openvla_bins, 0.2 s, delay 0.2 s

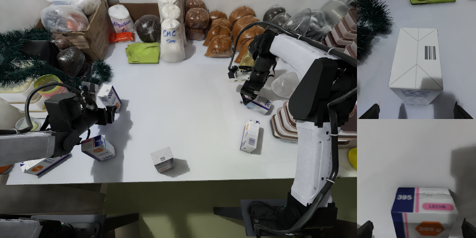R 317 -106 661, 8 58 81, 58 -69 43, 92. L -293 -49 591, 10 -45 89, 99 11 -5, 77. Camera 563, 0 -51 -86

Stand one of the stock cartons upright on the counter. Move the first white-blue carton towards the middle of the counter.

132 136 138 127 128 129 255 129 123 134 129 127 129 211
